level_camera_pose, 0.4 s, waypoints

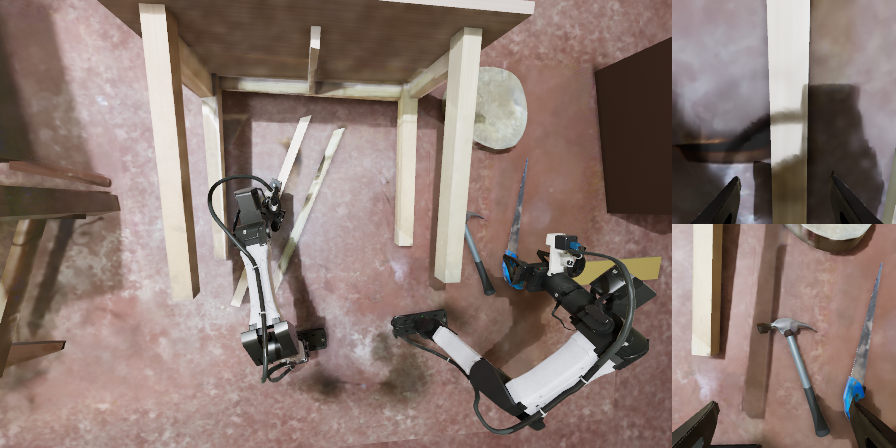R 559 638 -131, -4 89 46, 100 0 8, 92. L -106 907 -11, 9 96 26, 93 1 -37, 61. Camera 944, 12 99 -7, 99 -12 0
R640660217496589546600500508092 L473727247509596526593501463061

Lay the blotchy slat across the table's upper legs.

L474732245509597523593500464060
